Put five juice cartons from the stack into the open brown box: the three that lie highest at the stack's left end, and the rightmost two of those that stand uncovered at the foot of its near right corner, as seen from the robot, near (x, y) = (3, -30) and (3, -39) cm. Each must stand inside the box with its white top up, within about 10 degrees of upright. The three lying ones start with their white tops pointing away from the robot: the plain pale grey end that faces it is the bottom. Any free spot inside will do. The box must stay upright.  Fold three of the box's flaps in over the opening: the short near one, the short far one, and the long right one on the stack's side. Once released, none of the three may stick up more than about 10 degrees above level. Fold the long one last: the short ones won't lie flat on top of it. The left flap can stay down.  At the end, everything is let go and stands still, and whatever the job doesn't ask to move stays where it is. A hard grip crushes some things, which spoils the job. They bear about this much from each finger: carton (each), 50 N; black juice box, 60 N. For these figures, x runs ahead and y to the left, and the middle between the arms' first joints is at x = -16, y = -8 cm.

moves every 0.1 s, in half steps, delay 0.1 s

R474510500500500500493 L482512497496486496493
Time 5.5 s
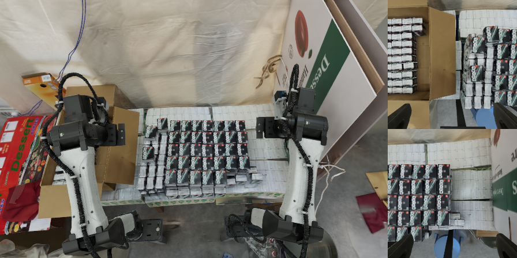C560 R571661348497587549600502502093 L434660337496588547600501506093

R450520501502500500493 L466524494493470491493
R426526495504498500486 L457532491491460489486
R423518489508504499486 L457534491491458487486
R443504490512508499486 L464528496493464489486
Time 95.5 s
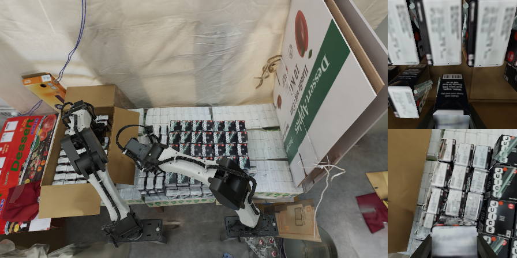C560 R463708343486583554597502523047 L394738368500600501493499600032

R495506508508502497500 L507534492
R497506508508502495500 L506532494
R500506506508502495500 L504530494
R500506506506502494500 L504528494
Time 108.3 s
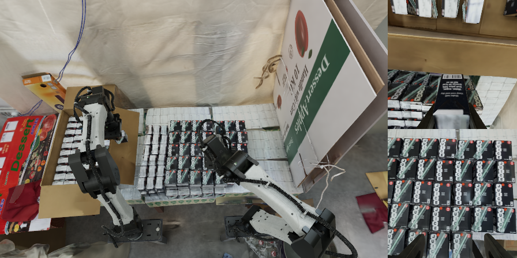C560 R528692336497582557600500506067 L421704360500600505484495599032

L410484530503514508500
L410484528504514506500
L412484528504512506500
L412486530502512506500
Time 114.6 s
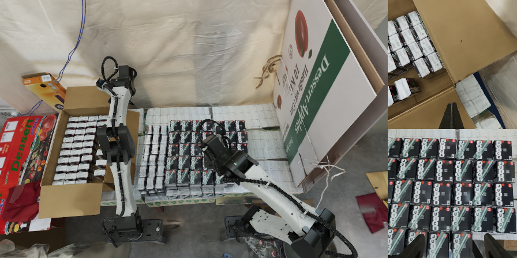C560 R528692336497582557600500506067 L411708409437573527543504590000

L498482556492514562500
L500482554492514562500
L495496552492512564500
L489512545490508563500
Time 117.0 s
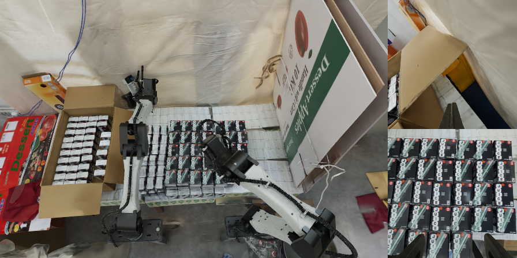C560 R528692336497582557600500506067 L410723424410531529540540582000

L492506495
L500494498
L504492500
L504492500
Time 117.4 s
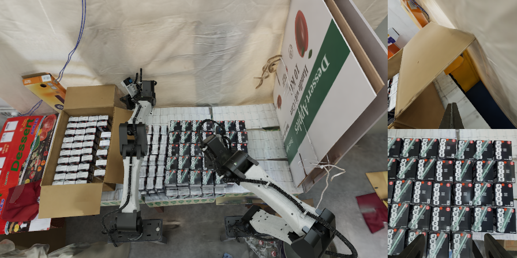C560 R528692336497582557600500506067 L409725423409531527539541583000

L504494500
L504494500
L504494500
L502494500
L502494500
L502492500
L502490502
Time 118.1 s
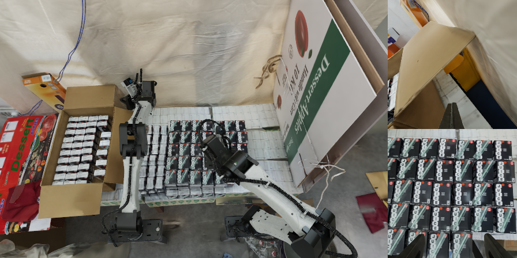C560 R528692336497582557600500506067 L409725423409531527539542582000

L500490502
L500488502
L500488502
L500490502
L500490502
L500490502
L485488507
L471486510
L459486511
L445486510
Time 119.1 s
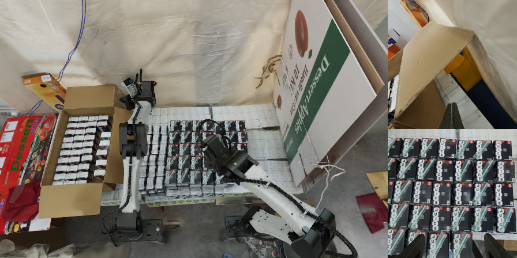C560 R528692336497582557600500506067 L407725423409531527539544581000

L441488508506500498500
L443490508506500498500
L463472508508502501500
L481454509510504503500
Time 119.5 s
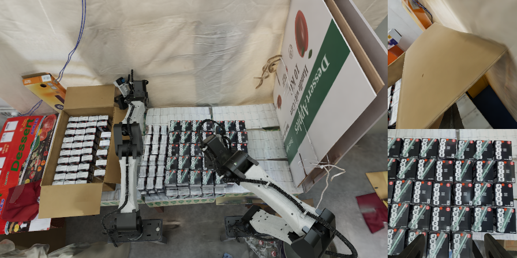C560 R528692336497582557600500506067 L398724423408531525537544582000

L493434508514506499500
L493414508520506493500
L492402493527508480500
L491402477532510468500
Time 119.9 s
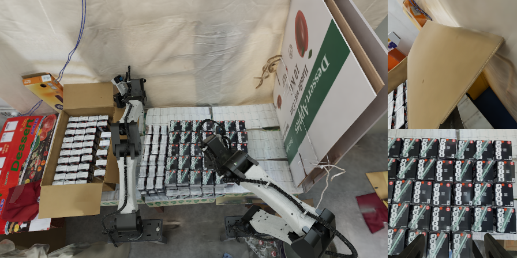C560 R528692336497582557600500506067 L399717423410533530542541581000

L489418451529508460500
L484436435527506458500
L482462437521502461500
L481492429515502461500
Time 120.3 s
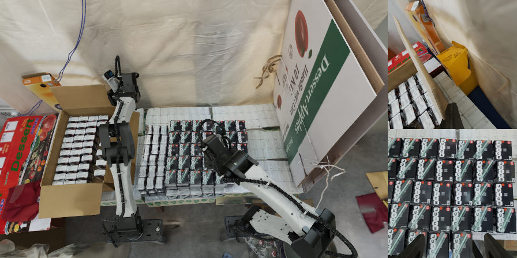C560 R528692336497582557600500506067 L399701412420545540553520583000

L481512425509504458500
L485524427503504460500
L481534429501506462500
L481546431498510464500
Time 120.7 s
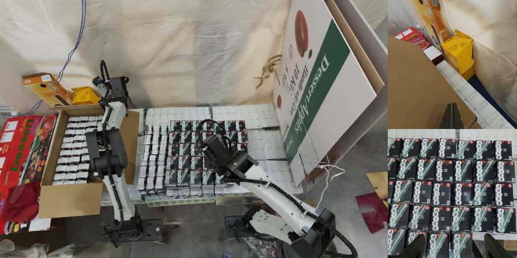C560 R528692336497582557600500506067 L397701401429556542557510582000

L488558435496512466500
L489564451496514472500
L492568465498518476500
L495564478499520480500
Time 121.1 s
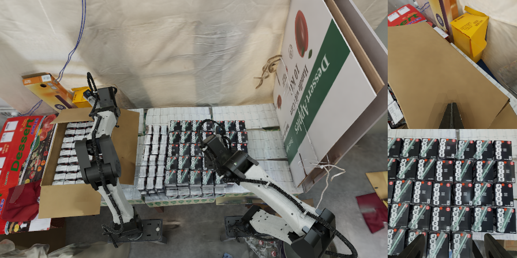C560 R528692336497582557600500506067 L393711388439568541560506580000

L497570486501518484500
L496572494503516488500
L500550504507514492500
L505506490510512495500
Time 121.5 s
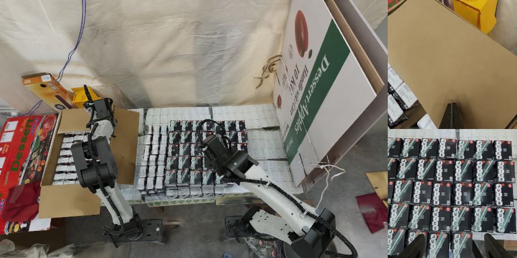C560 R528692336497582557600500506067 L393722382446574541565505576000

L508466474512510497500
L508432444516512497500
L501406430520512497500
L495428424516512497500
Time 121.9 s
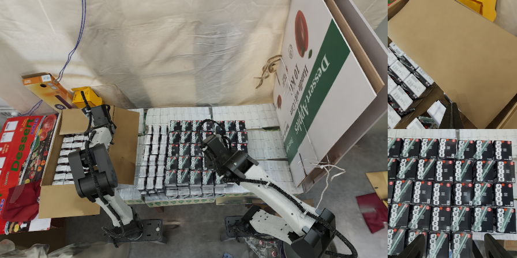C560 R528692336497582557600500506067 L393711370448571548567499574000

L493460427512512495500
L499496428505514492500
L503514458503514492500
L505508460504514494500
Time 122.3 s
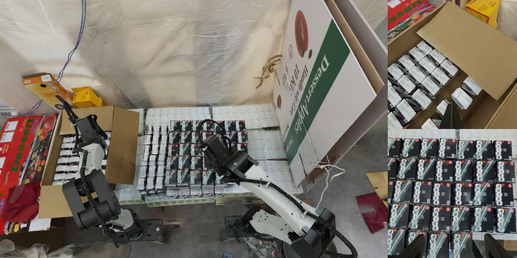C560 R528692336497582557600500506067 L391708357449570550568497574000

L505502454508514497500
L502500436510512497500
L499494454510512497500
L499490460512514499500
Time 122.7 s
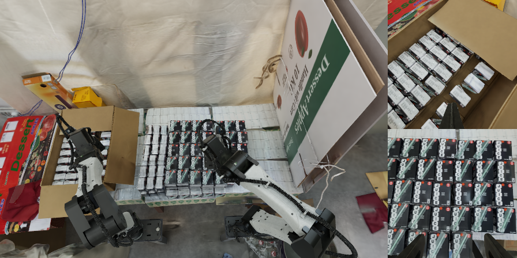C560 R528692336497582557600500506067 L391707344451570552569495572000

L501496454510516497500
L502500436510516497500
L505496458510516497500
L511502459508518495500
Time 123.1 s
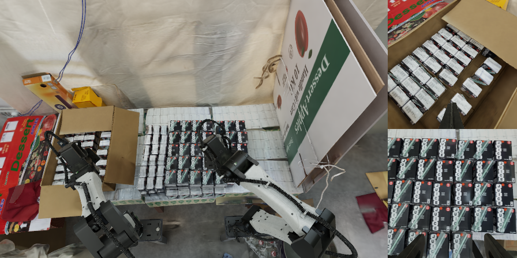C560 R528692336497582557600500506067 L389706334450567555569492572000

L513514451507518492500
L515520431505518490500
L517516457505518492500
L521514461505522492500
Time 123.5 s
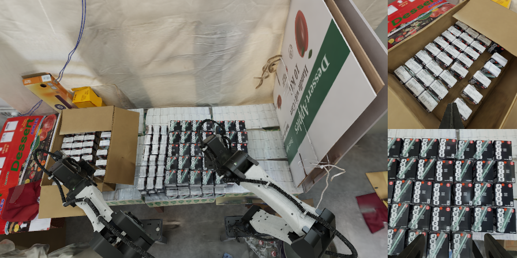C560 R528692336497582557600500506067 L388706322450565557569490571000

L521520455507522492500
L519524433507520490500
L523518459507520490500
L526516466509524491500
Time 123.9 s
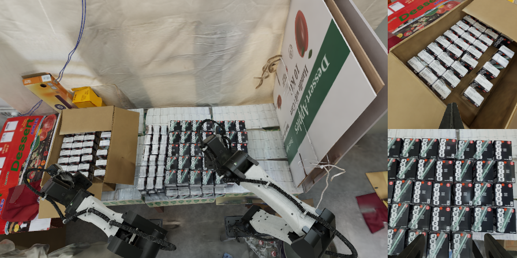C560 R528692336497582557600500506067 L387708310451565558570489571000

L527516462511526491500
L520520439513522491500
L522514463511522493500
L526514470513528493500
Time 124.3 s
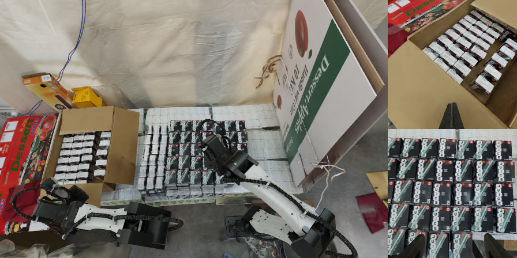C560 R528692336497582557600500506067 L387709298452564559570488570000

L524514464515528491500
L516512441517522491500
L512496467518524497500
L508490470520526501500
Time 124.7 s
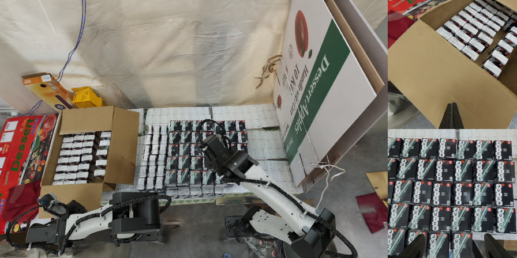C560 R528692336497582557600500506067 L389714287458566562573484566000

L504490464522524501500
L500496444522520499500
L502494464522518499500
L501510478528516500500
